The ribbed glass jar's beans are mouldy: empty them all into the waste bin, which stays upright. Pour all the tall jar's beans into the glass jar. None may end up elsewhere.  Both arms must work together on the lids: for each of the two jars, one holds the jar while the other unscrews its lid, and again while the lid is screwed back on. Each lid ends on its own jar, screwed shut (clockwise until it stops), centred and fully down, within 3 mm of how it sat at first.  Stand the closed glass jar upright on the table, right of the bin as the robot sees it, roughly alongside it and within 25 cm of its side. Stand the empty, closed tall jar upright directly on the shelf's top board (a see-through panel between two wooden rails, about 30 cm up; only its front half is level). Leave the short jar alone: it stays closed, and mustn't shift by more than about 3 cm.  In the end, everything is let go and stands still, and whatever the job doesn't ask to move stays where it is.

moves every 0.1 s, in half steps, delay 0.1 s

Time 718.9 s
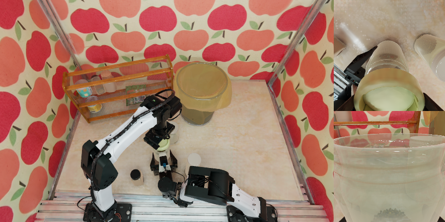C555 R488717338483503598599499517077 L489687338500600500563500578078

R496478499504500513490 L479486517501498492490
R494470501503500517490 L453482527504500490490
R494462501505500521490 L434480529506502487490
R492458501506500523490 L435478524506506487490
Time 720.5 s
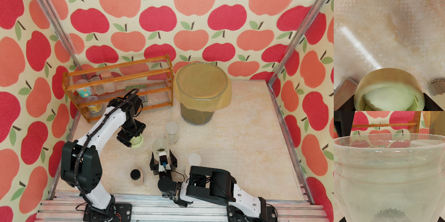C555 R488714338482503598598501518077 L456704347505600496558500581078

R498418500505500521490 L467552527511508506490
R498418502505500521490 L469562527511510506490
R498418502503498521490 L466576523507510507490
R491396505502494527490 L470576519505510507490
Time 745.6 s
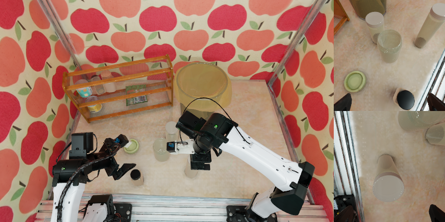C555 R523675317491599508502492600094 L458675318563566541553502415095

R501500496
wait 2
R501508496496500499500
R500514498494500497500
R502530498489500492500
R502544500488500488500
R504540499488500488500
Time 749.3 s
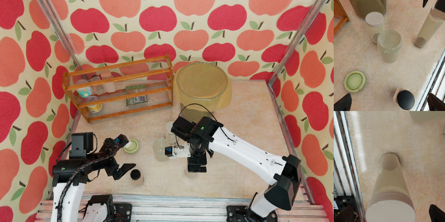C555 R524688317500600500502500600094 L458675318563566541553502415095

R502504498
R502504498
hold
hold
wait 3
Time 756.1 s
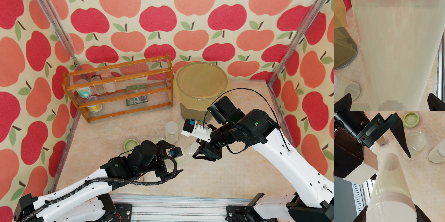C555 R521658315445583500527518595053 L506680316577554533527520406095

R498496502 L499502504
L499502504
L499502504
L499502504
L499502504
L499502504
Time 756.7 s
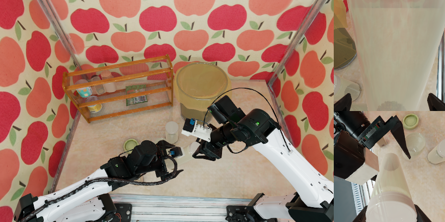C555 R521658315444583501527517595053 L506680316578554533527520406095

hold
hold
hold
L500502500500498500460
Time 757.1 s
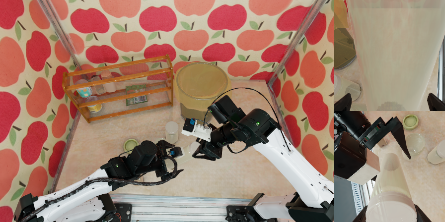C555 R521658315444583501527517595053 L506680317578553534527520406095

L500502498500498500460
L500502500500500500460
R502504498 L500500500500500500480
R502504498 L498498502502500500483
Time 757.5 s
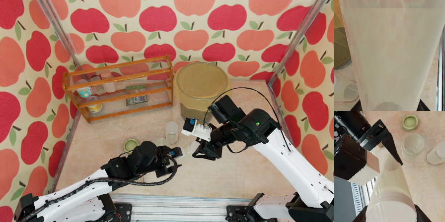C555 R521657315444583501527517595053 L506680316578553533527520406054

R500504498 L500498500502500500484
R500504498 L500498500502500500484
R502504498523466498490
R502504498545432497490
R500504498565404497490
R502504498576388497490
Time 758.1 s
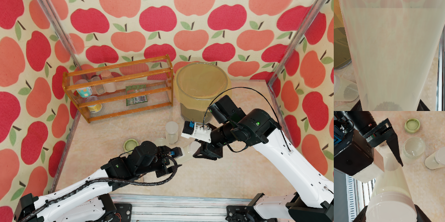C555 R521657315444583501506502600053 L506680316578553533527520406054

R500504498582380496490
R500504498584376496490
R500504498584376496490
R502504498586376496490
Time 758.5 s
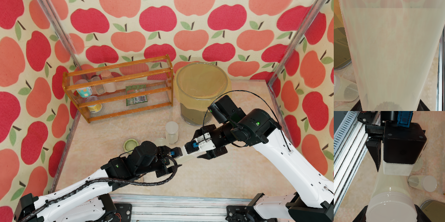C555 R521657316444583501453467581053 L506680317578553534527520406054

R502504498561408496490
R500504498539442498490
R505500497520468499490
R507496497510482500490
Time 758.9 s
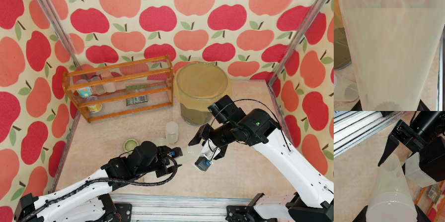C555 R521657316444583502428451550053 L506680317577553534527520406054

R515486496506490499490
R519478495502494498490
R517480493
R515486492
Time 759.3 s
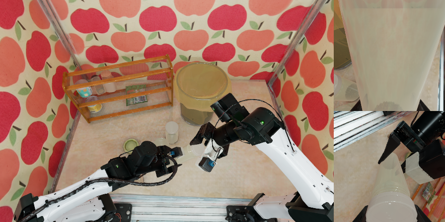C555 R522654317444582503427449546053 L506680317577553535528521406054

R517498493496496497490
R521502495495498495490
R521500497495498495490
R519500497497498495490
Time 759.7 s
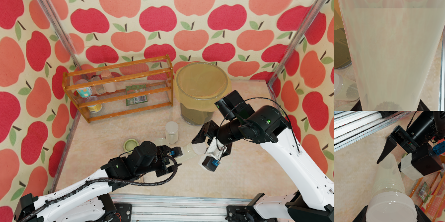C555 R523651316442581503428447544053 L506680317577553535528521407054

R517502497497498495490
R519504495497498493490
R517504495497498493490
R513508496497500495490
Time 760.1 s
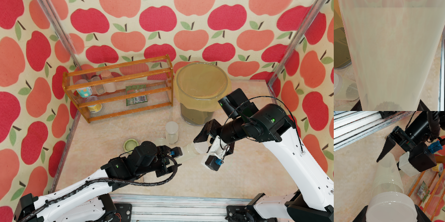C555 R525648316441581504428446543053 L506680317577554535528521406054

R511514498495500493490
R511516498495500493490
R511516498495500493490
R510516500495500493490
R510516500495500493490
R510516500495500493490
R510514500495500493490
R510514500495500493490
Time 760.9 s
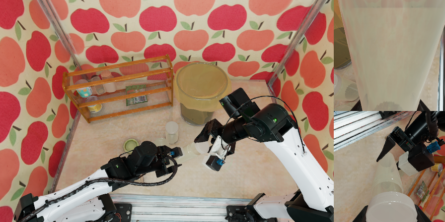C555 R525648316441581503428446544053 L506680317577554534527521406054

R508512499497500495490
R506510499
R506508499
R506510499
R506508499
R506508499
R506508499
R506508499
R506508499
R506508499
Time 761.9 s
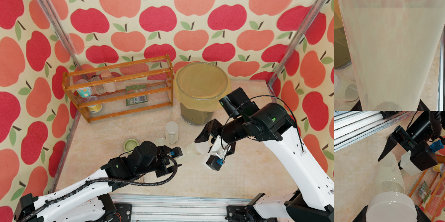C555 R526649316442581502427447544053 L506680317577554534527521406054

R505508497
R505508497
R505508497
R504508499
R504508499
R503506496
R503506496
R503506496
R503506496 L490500498502496502490
R503506496 L482500497503492505490
R503506496 L456498497510484514490
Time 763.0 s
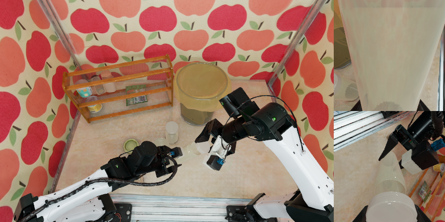C555 R526649316442582502427447544053 L505680317577554535528521406054

R503506496 L434500497515476521490
R502504498 L412508505519468530490
L400514514523462534490
L420522517517470531490
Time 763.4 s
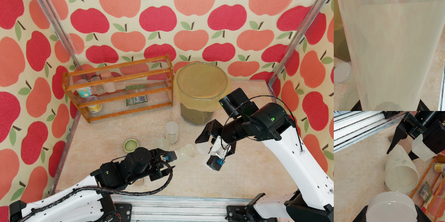C555 R526650316443582501427448544053 L496677315569555547535532412054

L418528527519468534490
L411532532520466538490
L429530527517472531490
L422534529519472534490
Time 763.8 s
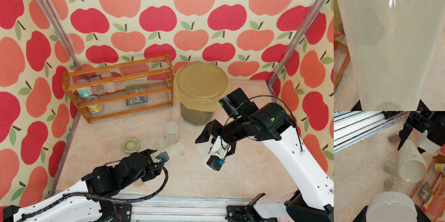C555 R526650316443582501427448544053 L486678318554558561543543421054

L415540534522468538490
L430536529517474533490
L426536532518472536490
L419534537520468538490
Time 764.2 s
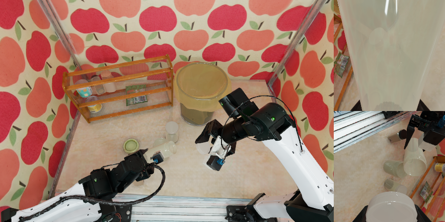C555 R526650316443582501427448544053 L477682321540558571545554429054

L404542541523462542490
L395544543525458547490
L396540539525460547490
L405534535523462544490
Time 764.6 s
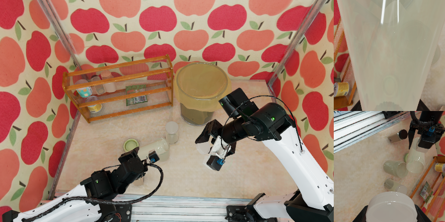C555 R526650316443582501427448544053 L465688326517556581545569443054

L427522526520470536490
L441508525518480536490
L449500526516486535490
L460498524513488529490
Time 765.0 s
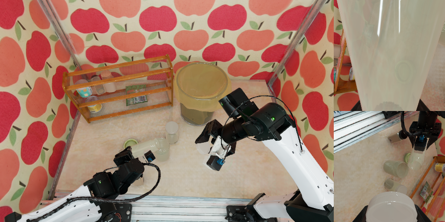C555 R526650316443582501427448544053 L457691329501551586538579452054

L470494523508498534490
L480486525506506537490
L484482526505510541490
L492476525503514541490
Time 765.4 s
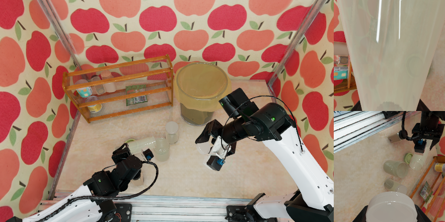C555 R526650316443582502427448544053 L453689332494548587526585455054

L498478522503514533490
L501478518502512527490
L502482514501506516490
L502486511502504511490
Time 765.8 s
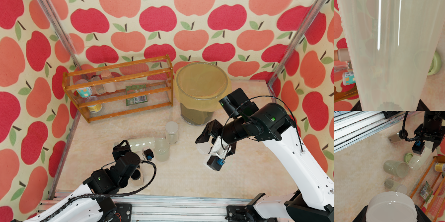C555 R526650316443582502427448544053 L453688334494548588511588453054

L501490508503500507490
L499492506
L499492506
L497492506
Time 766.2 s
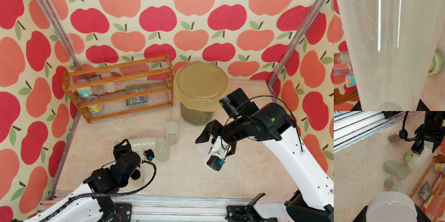C555 R526650316443582502427448544053 L453687335494548588509588453054

L497492506
L497492506
L497492506
L497492506
L497492506
L497492506
L497492506
L497492506
L497492506
L497492504
L496494501
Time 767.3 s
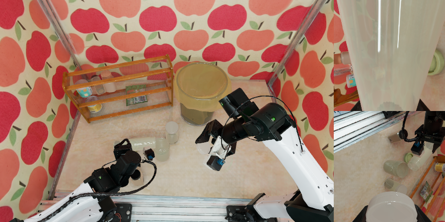C555 R526650316443582502427448544053 L453687335493547588509588454054

L496496501
L496498501
L498498500
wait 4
L500496502500502502490
L499494504499502504490
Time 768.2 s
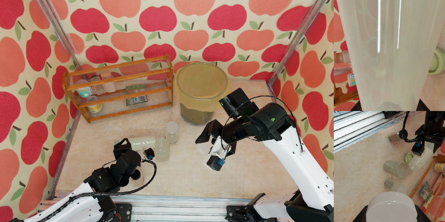C555 R526650316443582502427448544053 L453686335492546588508589454054

L505488509498508514490
L508486512496512522490
L511482516497516530490
L513482516496520534490
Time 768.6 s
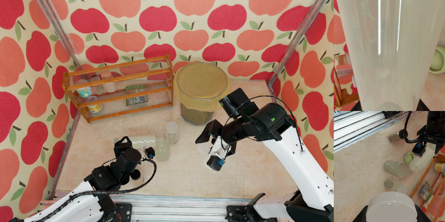C555 R526650316443582502427448544053 L453684337491546589502589454054

L513480518496522536490
L515478519496522536490
L519478519494522535490
L523480518494522535490
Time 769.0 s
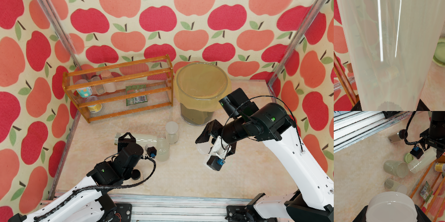C555 R526650316443582502427448544053 L456680340490546588479586453054

L523480518494524535490
L524482516494524537490
L524484516494524537490
L525484518494524537490
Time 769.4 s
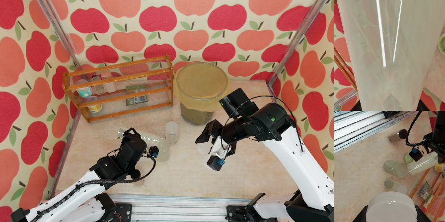C555 R526650316443582502427448544053 L459676344490546589461580455054

L528486517494524535490
L530486517494526535490
L532488517492526533490
L530490515493524529490
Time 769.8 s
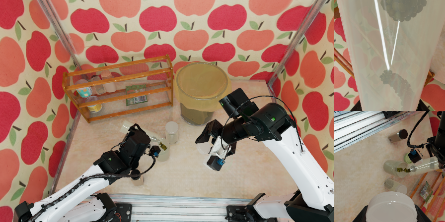C555 R526650316443582502427448544053 L462673347491545589443571458054

L526496513494522525490
L523500508494520521490
L521502508493518519490
L521502508493518517490
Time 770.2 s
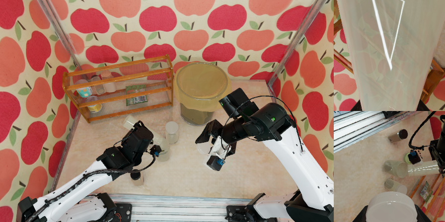C555 R526650316443582502427448544053 L465671349492546589433563462054

L521502506493516515490
L518506503493514515490
L517506505494514513490
L514508502494512509490
